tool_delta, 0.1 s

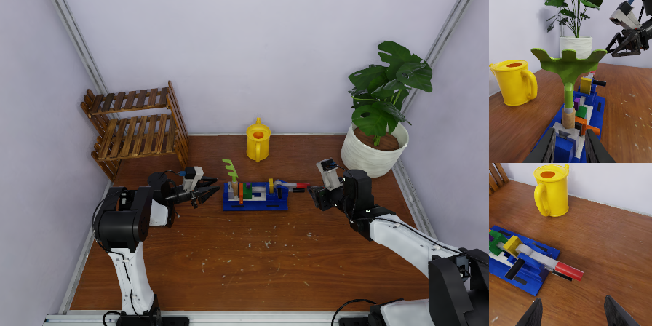R 226 737 494, -36 53 77, 90 0 43, 59. L -107 757 516, 94 3 35, 35 1 -94, 30. Camera 882, -1 78 63, 100 1 0

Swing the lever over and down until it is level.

R500500500500500500501 L495505499498499498499
